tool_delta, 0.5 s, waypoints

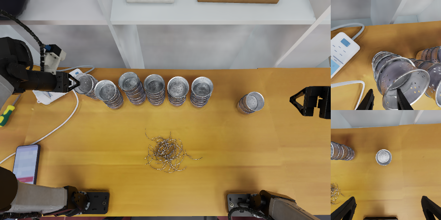R 364 385 170, 0 88 47, 100 0 -1, 93. L -333 543 307, 30 86 42, 95 -25 -19, 35. Camera 699, 0 94 35, 100 0 0

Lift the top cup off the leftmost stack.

L498500503501499500499
